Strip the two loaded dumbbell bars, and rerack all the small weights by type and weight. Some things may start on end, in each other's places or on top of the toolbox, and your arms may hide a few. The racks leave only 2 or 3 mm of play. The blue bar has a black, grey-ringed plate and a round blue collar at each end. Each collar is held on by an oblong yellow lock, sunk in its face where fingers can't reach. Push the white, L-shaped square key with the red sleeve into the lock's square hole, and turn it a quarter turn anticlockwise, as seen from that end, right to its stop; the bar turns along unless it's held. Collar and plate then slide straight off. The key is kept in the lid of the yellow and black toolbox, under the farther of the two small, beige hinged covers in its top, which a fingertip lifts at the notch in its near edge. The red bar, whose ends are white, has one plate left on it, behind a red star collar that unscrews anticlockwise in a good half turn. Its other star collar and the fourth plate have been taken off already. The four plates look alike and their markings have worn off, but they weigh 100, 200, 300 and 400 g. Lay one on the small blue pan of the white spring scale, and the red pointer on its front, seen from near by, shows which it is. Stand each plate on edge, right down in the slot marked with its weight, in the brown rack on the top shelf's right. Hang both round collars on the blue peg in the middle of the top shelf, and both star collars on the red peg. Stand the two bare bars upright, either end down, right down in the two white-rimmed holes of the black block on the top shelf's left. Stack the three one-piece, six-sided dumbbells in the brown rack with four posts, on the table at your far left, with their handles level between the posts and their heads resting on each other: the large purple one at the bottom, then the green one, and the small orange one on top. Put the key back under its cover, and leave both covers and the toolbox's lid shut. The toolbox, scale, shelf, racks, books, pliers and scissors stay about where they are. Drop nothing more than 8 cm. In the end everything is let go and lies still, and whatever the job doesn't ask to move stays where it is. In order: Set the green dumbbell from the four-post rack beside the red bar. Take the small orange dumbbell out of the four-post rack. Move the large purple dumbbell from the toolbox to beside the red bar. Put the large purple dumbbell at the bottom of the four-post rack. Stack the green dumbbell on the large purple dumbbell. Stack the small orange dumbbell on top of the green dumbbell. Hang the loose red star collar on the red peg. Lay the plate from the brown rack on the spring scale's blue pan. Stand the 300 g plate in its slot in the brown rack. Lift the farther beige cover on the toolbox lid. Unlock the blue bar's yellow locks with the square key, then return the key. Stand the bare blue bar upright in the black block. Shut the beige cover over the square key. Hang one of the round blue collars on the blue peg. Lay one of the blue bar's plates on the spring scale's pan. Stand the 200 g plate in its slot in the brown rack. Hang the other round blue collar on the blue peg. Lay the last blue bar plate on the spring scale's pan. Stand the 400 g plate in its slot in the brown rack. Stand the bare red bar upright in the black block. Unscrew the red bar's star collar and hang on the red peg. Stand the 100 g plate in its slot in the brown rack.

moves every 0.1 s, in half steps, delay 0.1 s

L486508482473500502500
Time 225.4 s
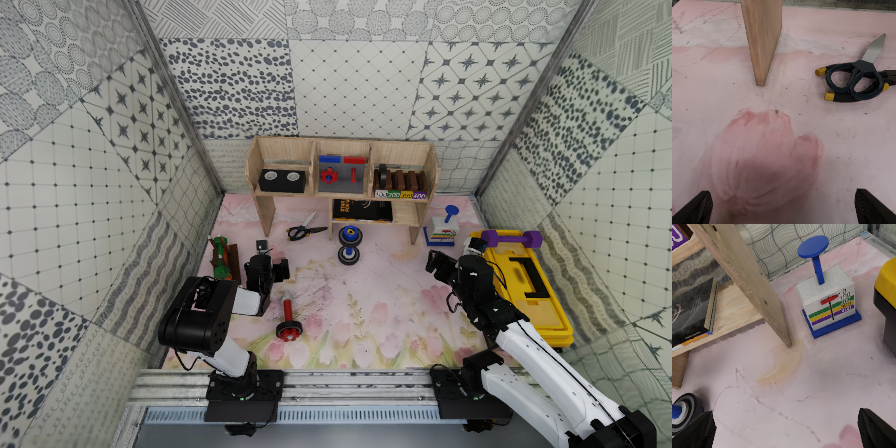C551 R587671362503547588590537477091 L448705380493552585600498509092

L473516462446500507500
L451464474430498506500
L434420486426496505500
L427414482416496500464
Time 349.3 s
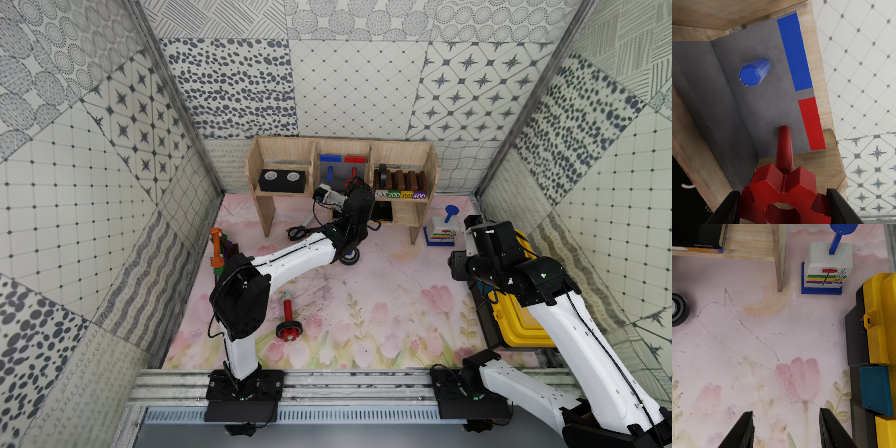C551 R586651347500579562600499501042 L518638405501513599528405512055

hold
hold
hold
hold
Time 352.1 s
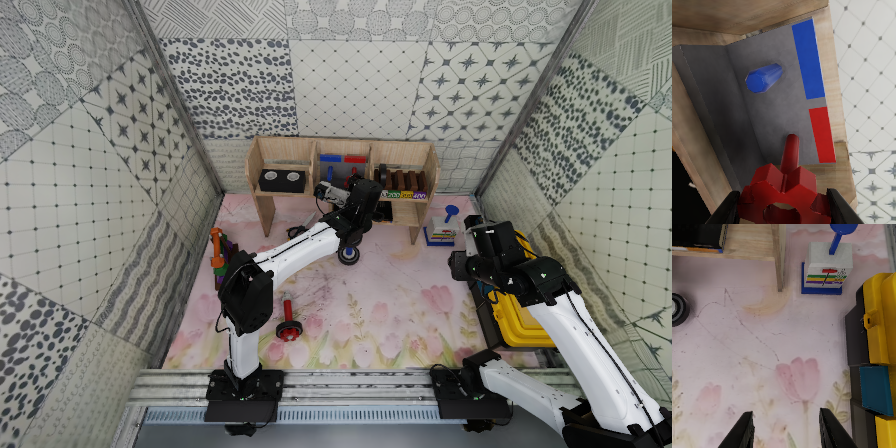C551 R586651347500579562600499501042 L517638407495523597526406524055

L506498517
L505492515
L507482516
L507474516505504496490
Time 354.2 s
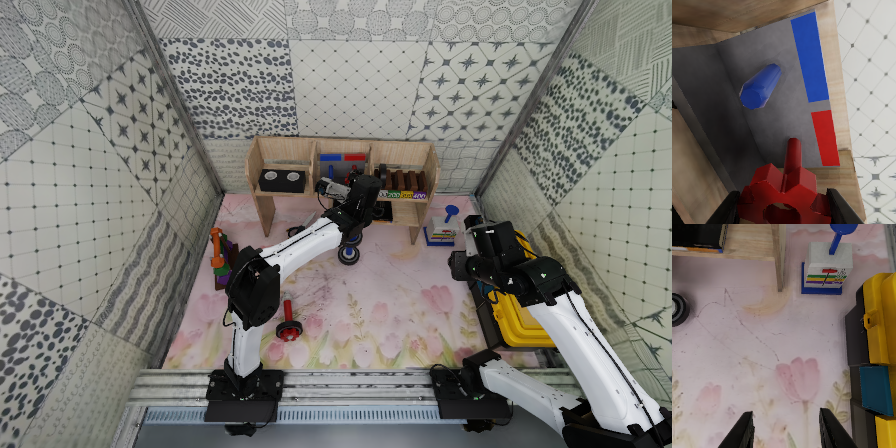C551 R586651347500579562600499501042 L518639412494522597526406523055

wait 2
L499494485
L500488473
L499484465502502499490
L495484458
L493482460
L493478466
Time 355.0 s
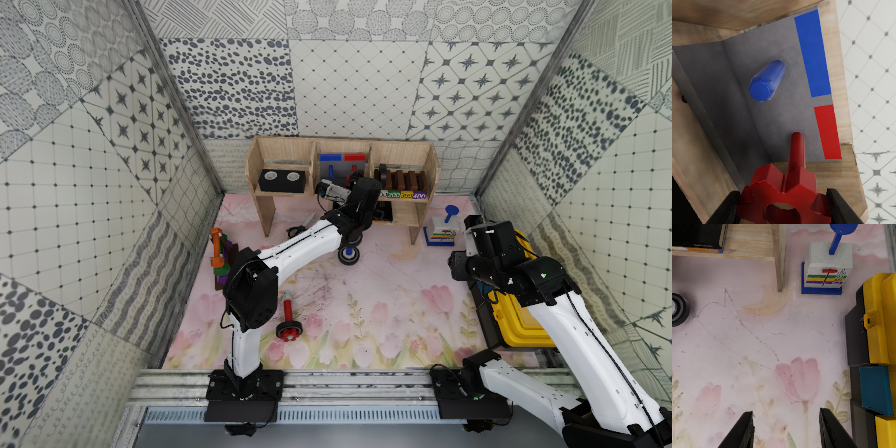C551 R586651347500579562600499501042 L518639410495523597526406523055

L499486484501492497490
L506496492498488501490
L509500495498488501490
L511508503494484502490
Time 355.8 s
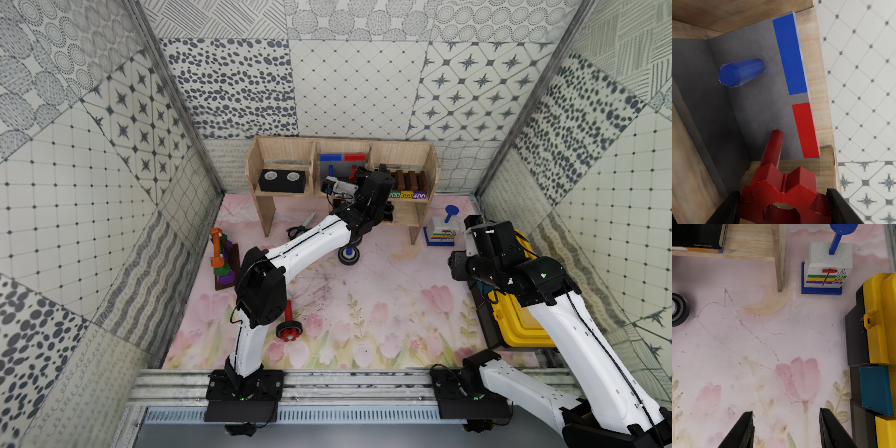C551 R586651347500579562600499501042 L521635410487522597522406524055

L487522504493492504490
L489520506495494504490
L492520502495494504490
L492520502495496504490
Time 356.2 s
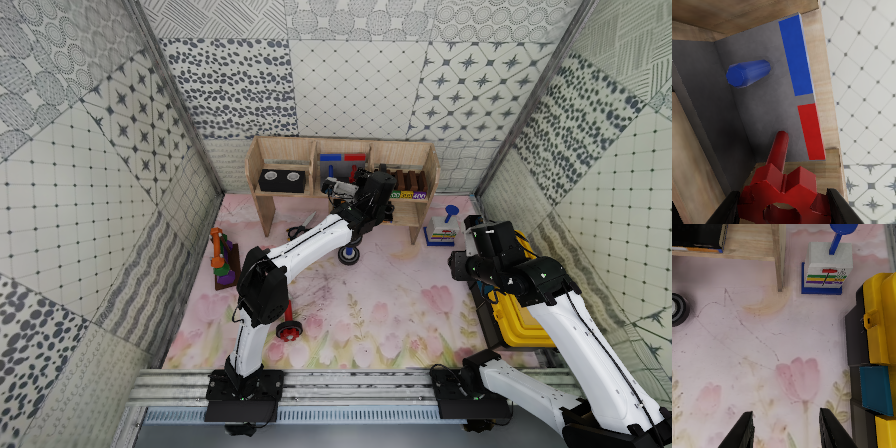C551 R586651347500579562600499501042 L520636410486523596523406526055

L492518502495496504490
L494518500495496504490
L494518500495496504490
L496516499497496503490
L496512501
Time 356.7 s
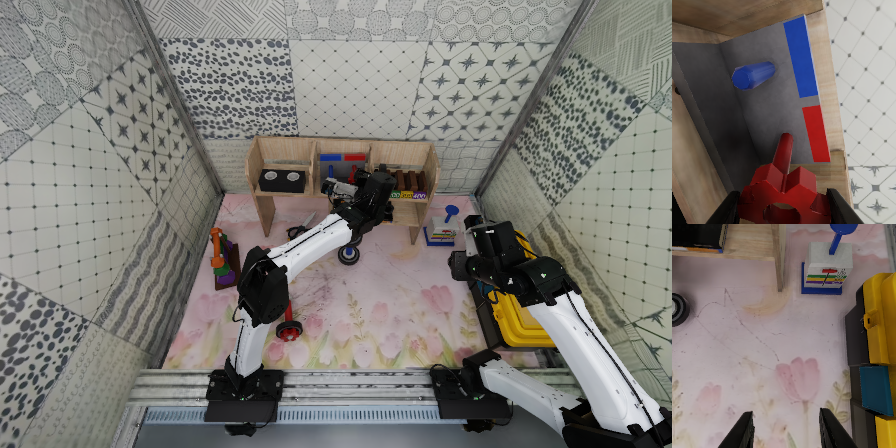C551 R586651347500579562600499501042 L520637410485524596524407527055

L496506501
L498502501
hold
hold
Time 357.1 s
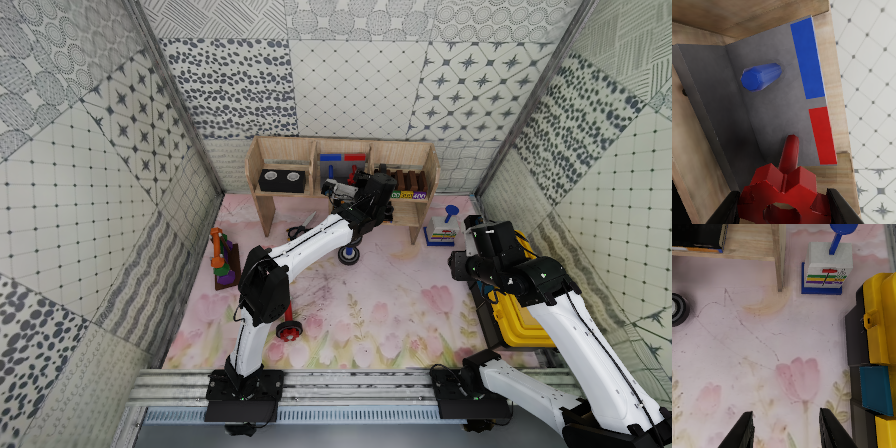C551 R586651347500579562600499501042 L520638410484525595524407528055

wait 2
L501500502
L500502506
L499502511
L501500515
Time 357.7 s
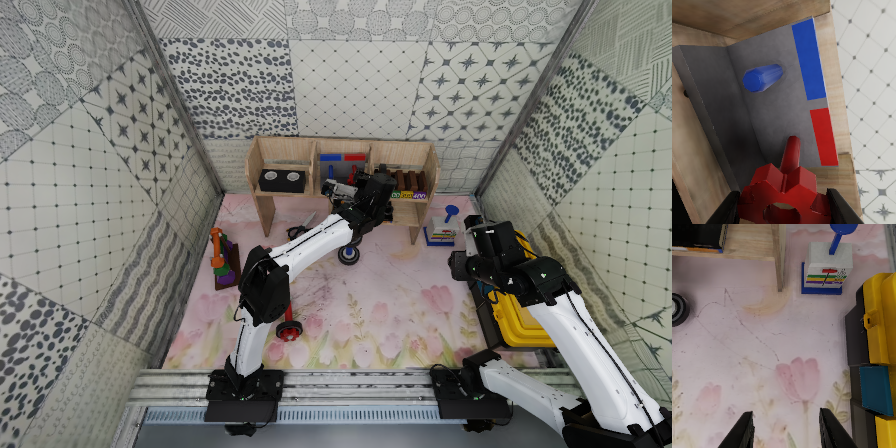C551 R586651347500579562600499501042 L519638411483525595524407528055

L502498512
L502496514
L503496516
L506496513
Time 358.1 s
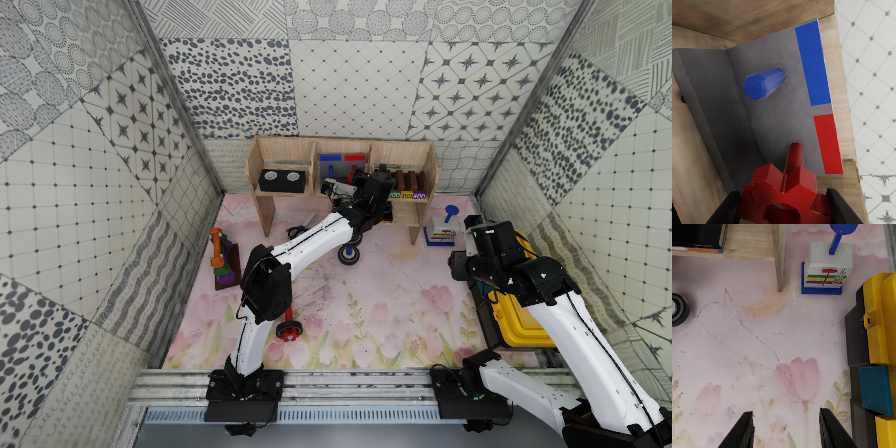C551 R586651347500579562600499501042 L519639413482525595523407529055

L505498509
L504500507
L504498505
L504498505
L504498505
L504498505
L504498505
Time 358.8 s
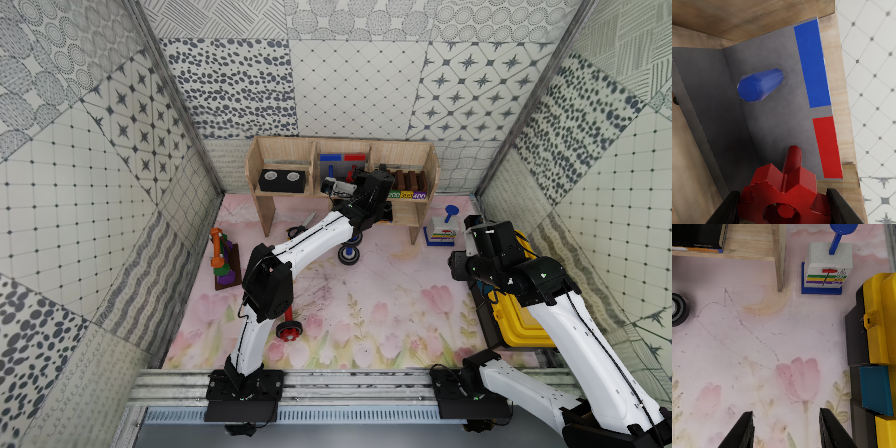C551 R586651347500579562600499501042 L519639414482525595523407529055

L503498503
L505500503
L504500501
hold
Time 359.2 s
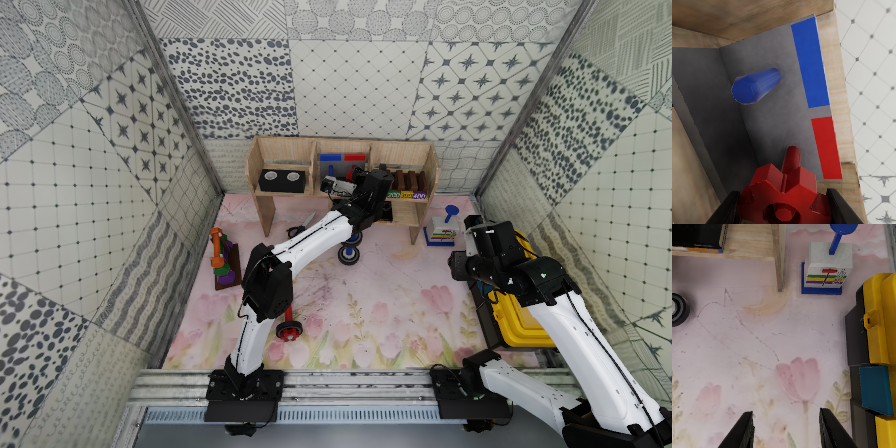C551 R586651347500579562600499501042 L519639414483525595524407528055

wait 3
L502500506
L502502514
L500504525
L498504532
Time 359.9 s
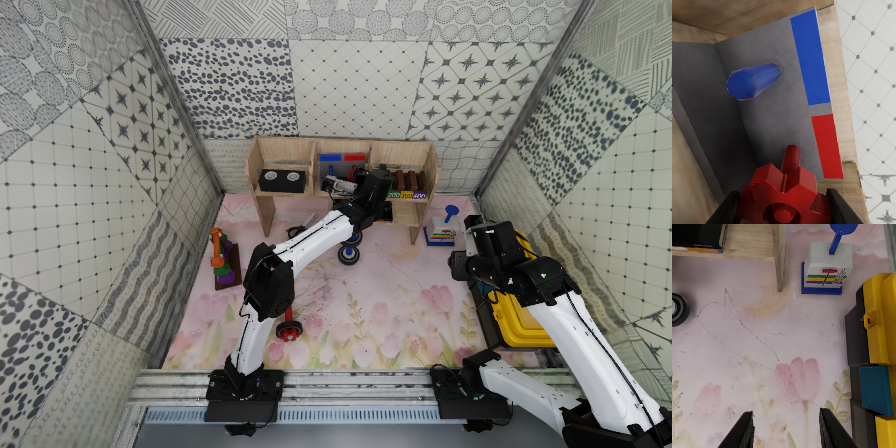C551 R586651347500579562600499501042 L519639416483525595524407528055

L496502527
L499502521
L499500517
L501502516
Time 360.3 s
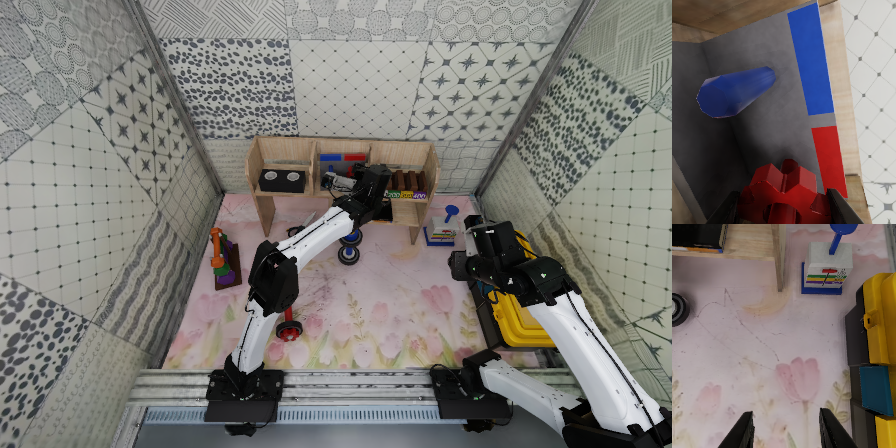C551 R586651347500579562600499501042 L519640421483524596523407528055

L499504517
L497502511
L499502511
L499502511
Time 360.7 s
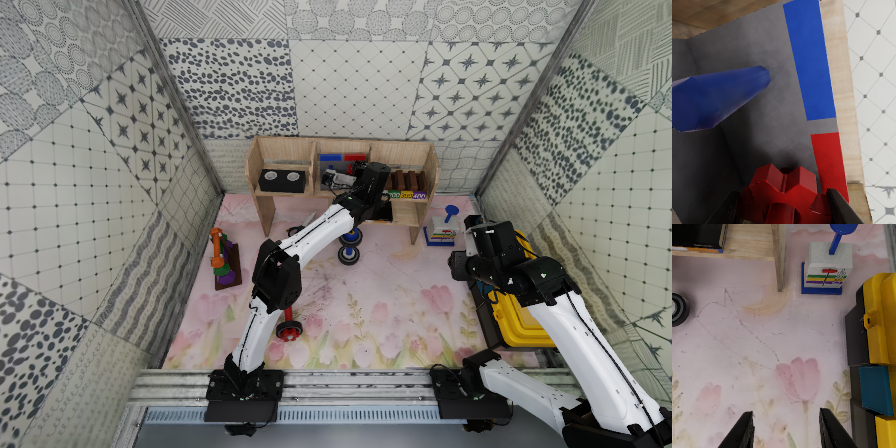C551 R586651347500579562600499501042 L519640423483524596523407528055

L499502511
L499502511
L499502511
L501502510
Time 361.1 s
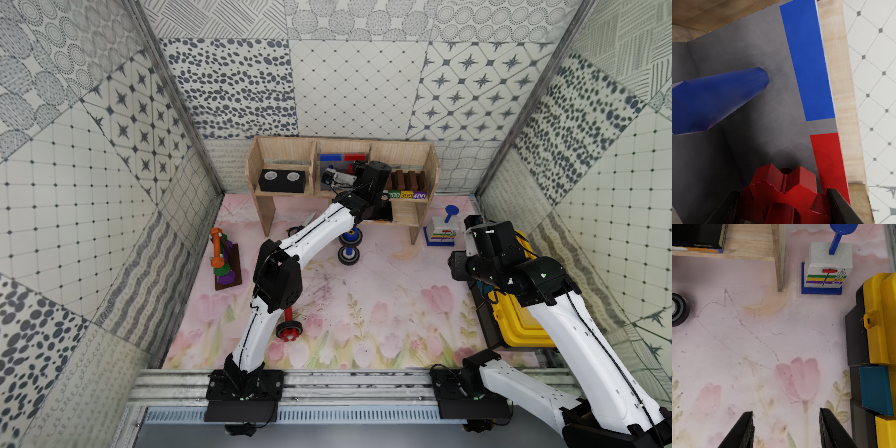C551 R586651347500579562600499501042 L519640423483525595525408529055

L499502511
L499502511
L501502510
L501502510
R480484515510494497500 L499502511501500497515
R459468530519488494500 L497502509503498497515
R424440550536480495489 L499490484503498497514
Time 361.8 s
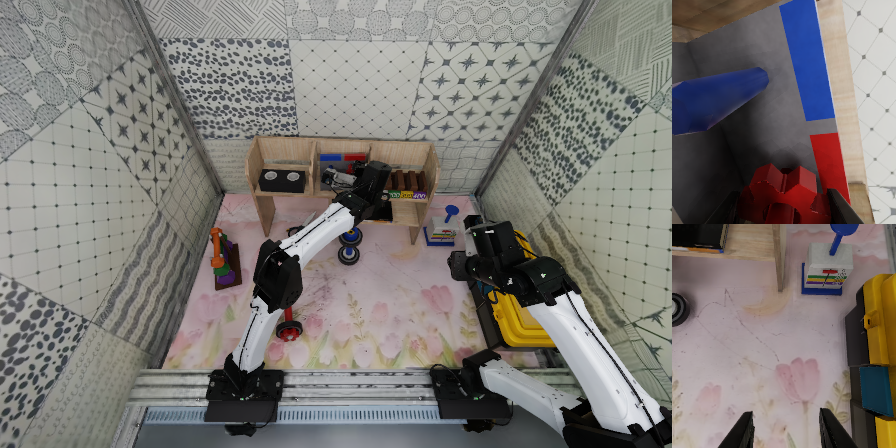C551 R584650347499578562600498503042 L519640423483525595524407529061

R400414568550478498489 L498482456
R397414592558488502494 L503478425501500502500
R404424613558500504500 L508464401501500502500
R416430628557514509500 L503456381497518516500
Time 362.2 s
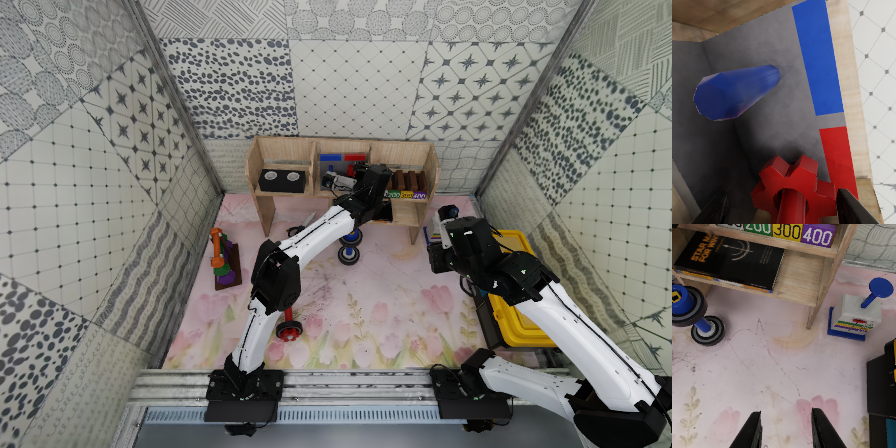C551 R568644356491566575598494517032 L520641420483526595526408530068

R417430632556518511500 L490462377493530532500
R421430631555522514500 L441492376486546559500
R424426628556524516500 L412510379481560578500
R421430625554526516500 L398530373478568589500
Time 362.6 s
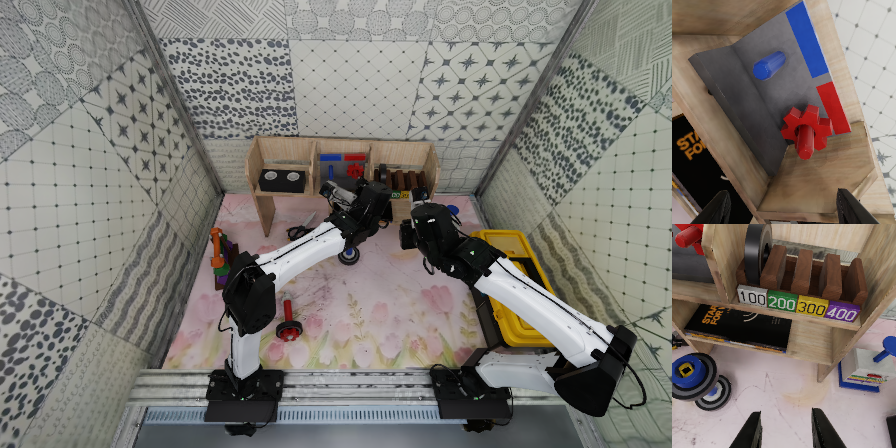C551 R553641378496547588599492508032 L515641397496532595554421529068

R419438621549524516500 L397536371479572591500
R436460613535520512500 L402548368481574590500
R456478609525518507500 L405564363479576591500
R485476583519514506500 L404572361480576588500
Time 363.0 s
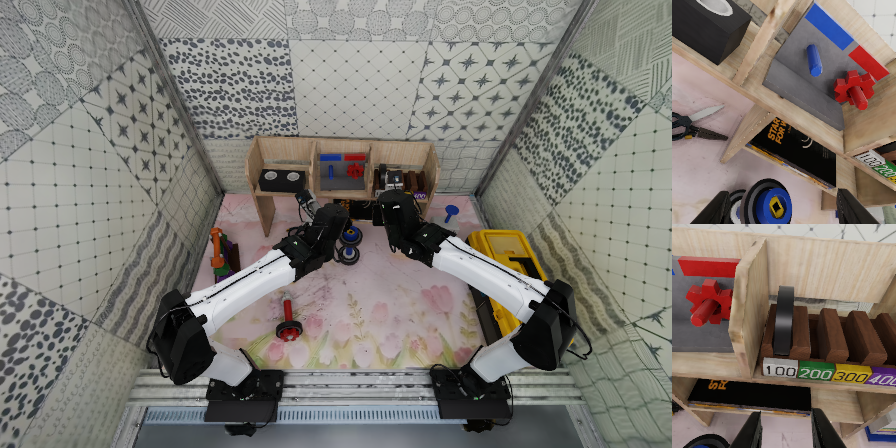C551 R542640394502534594600494500032 L499645381510541591585449514068

R503470562515510506500 L404576359480578586500
R512468536513506506500 L403564370487564571500
R505468522510504505500 L400552381493550557500
R497480511508500504500 L424544409493538544500
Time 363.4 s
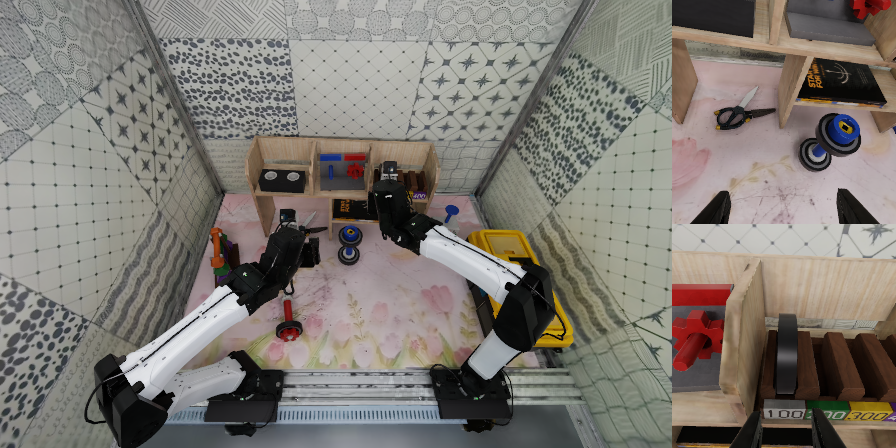C551 R542638403507529595600497494032 L479651360521551584598486484068

R494486508 L449538433491530539500
R494490506 L480536458490524526500
R494490506 L493538473489516518500
R494492506 L496530480491510511500
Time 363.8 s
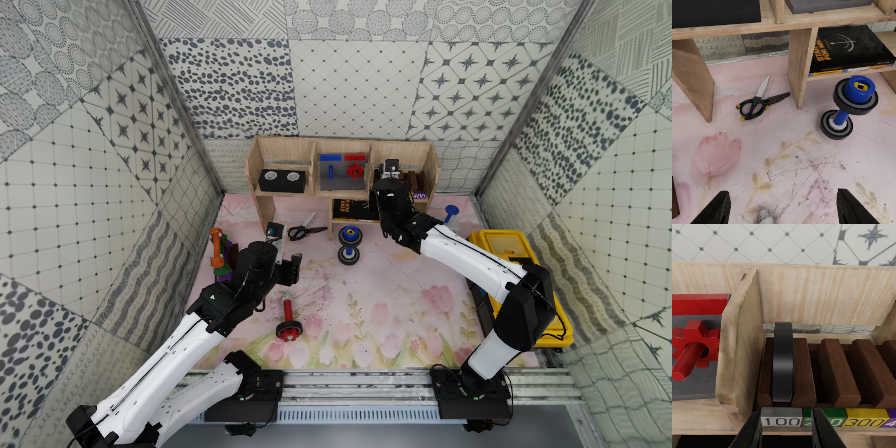C551 R542637404506528596600497494032 L473651353523553582597498475068

R496494506 L498526486494504506500
R497498503 L496524489495502504500
L496520489
L497518490
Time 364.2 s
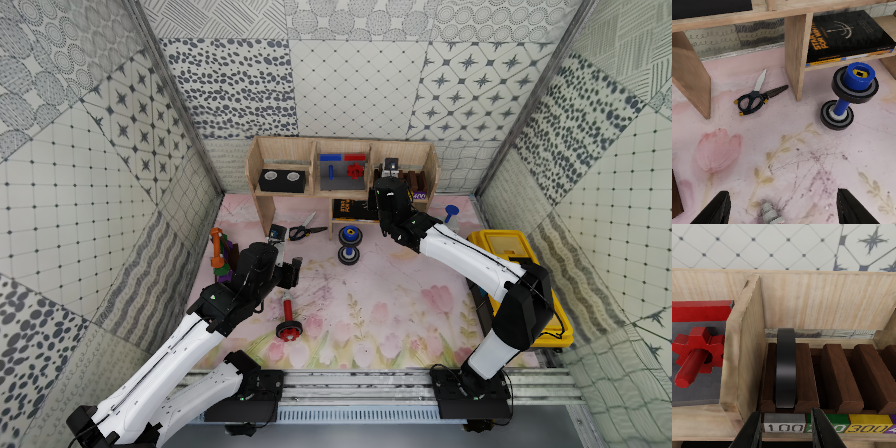C551 R542636404506527596600498494032 L473654352523556580596501472068

L498508494
L499500496
hold
hold
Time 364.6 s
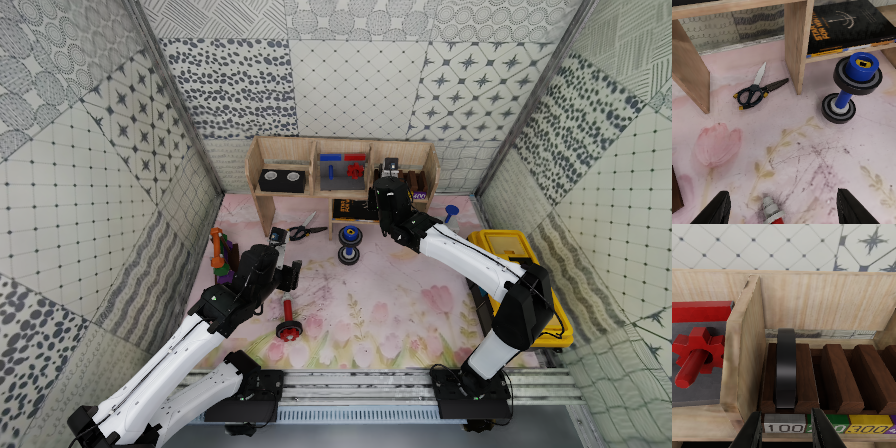C551 R542636404506527596600498494032 L473655352523557579596501471068

hold
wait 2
R499502509
R499504517499498503500
R501506529
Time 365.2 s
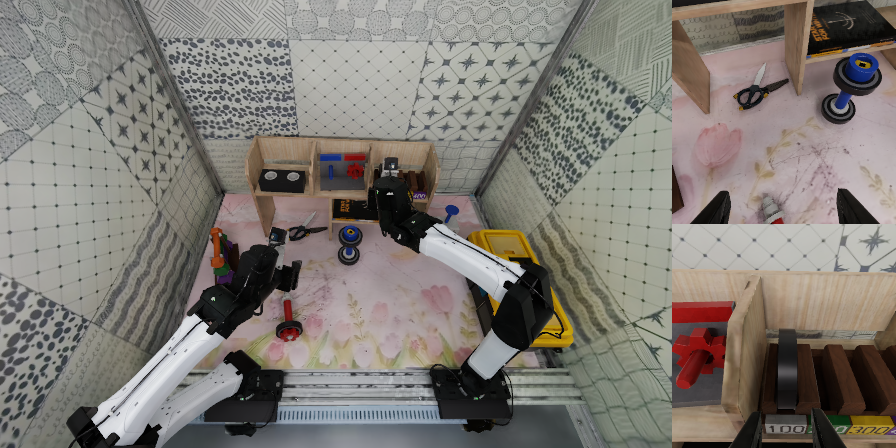C551 R541636405506527596600498495032 L473655351523557579596501471068

R505506534497500505500
R507504534
R505506528
R502510520
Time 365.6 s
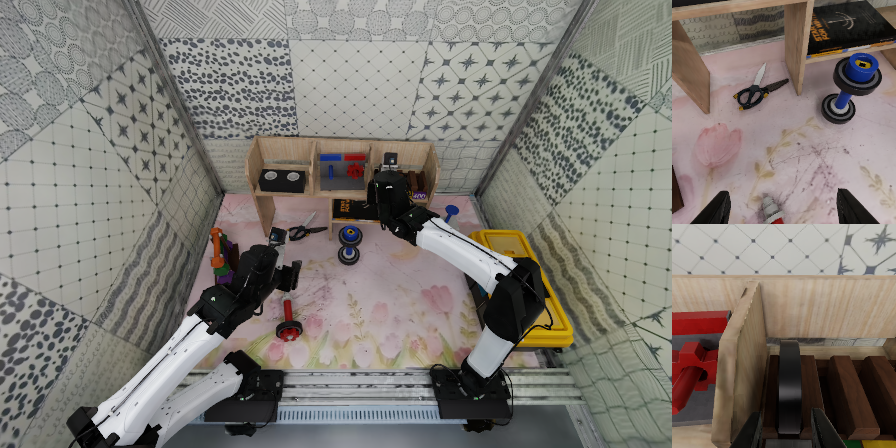C551 R542637410505527596600499495032 L473655351523557579596501471068

R501510516
R501510516
R502506512
R502504514
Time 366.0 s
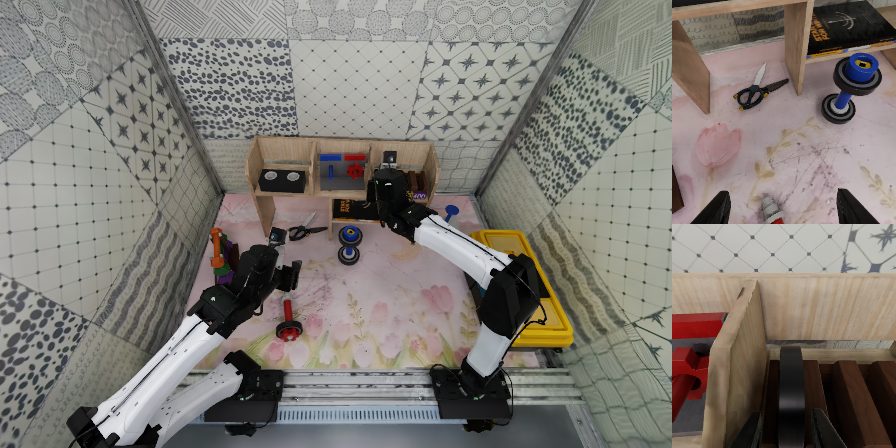C551 R541638413505528596600500495032 L473655351523557579596501471068

R502504514
R504502511
R502502508
hold
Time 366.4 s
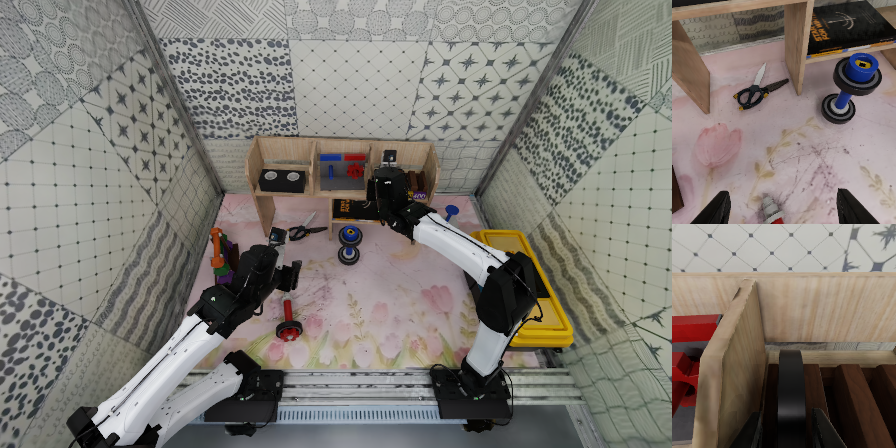C551 R542639415505528596600500495032 L473655351523557579596501471068

hold
hold
hold
hold
R503500501501500502467
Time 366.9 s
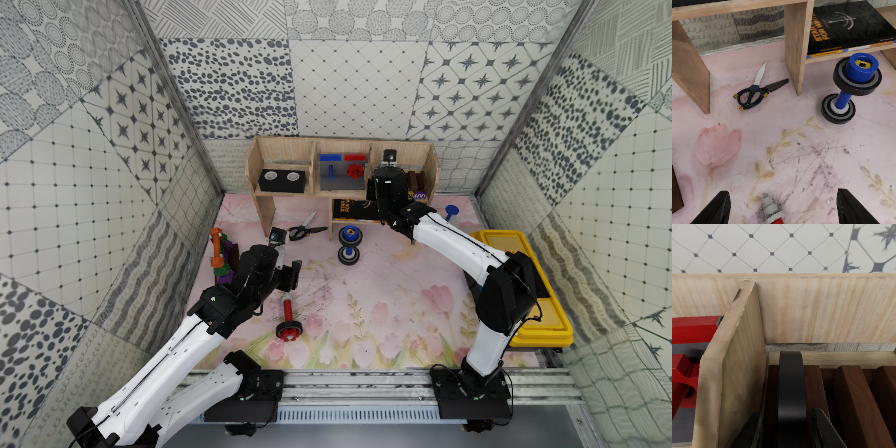C551 R542639415505528596600500495032 L473655351523557579596501471068

R503498501503500501467
R503474497508500504485
R506452494513502508485
R506430494516502510485
R508410493518502511490
R503400497516502510490
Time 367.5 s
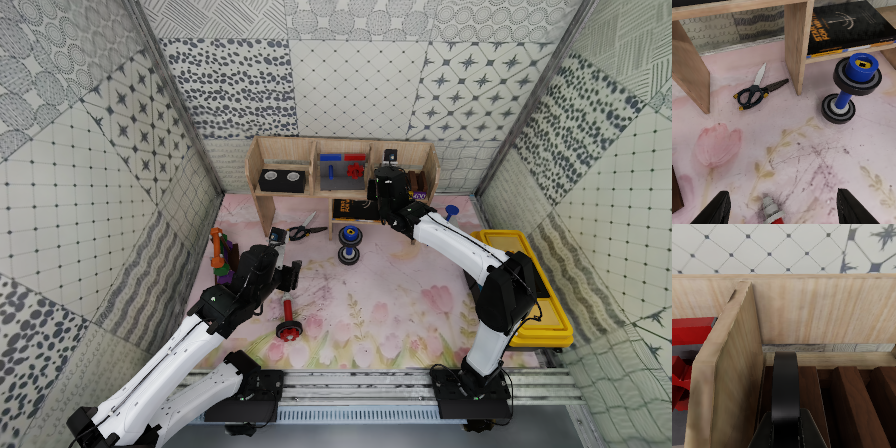C551 R542638415505528596600500495016 L473655351523557579596501471068

R501392502516502510490
R501398502516502510490
R502418499513502508490
R503444495511502507490
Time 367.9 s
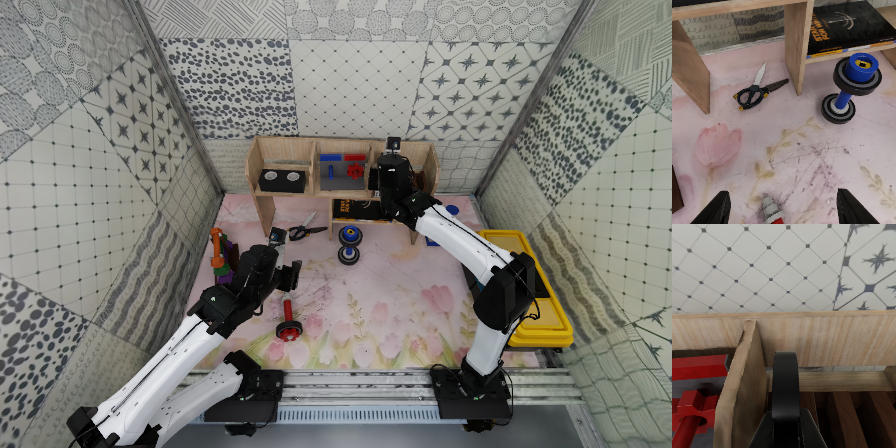C551 R542628417505525597600502494016 L473655351523557579596501471068

R504458494508502506490
R504460494510502505490
R504456494511502507490
R503450497513502508490
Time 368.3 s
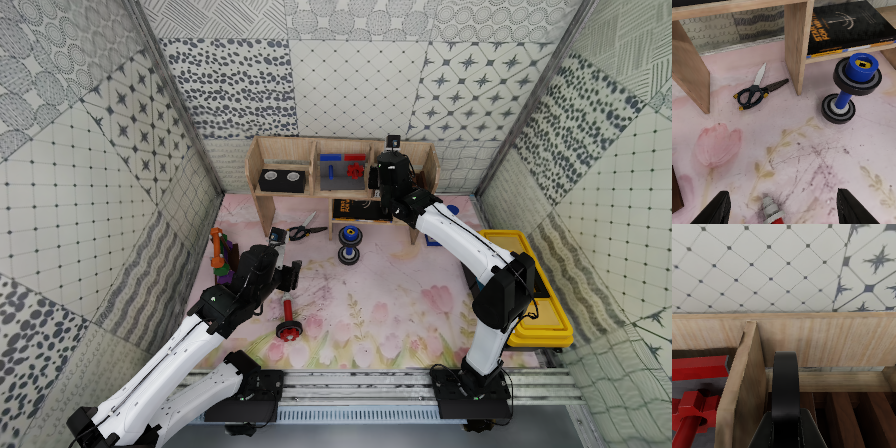C551 R542629416505527596600501494016 L473655351523557579596501471068

R503448497513502508490
R503450497513502508490
R503458497511502507490
R503470495508502506490
